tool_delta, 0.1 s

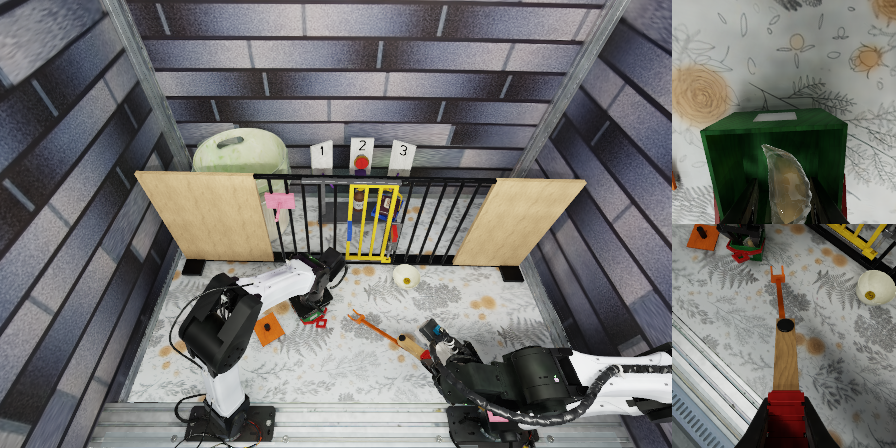R 203 696 215, -39 77 50, 75 -5 66, 23. L -64 854 402, -10 99 14, 84 1 55, 37. Camera 886, 1 77 64, 100 -1 0

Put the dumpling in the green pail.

R500500500500500500477 L501498501500501500499
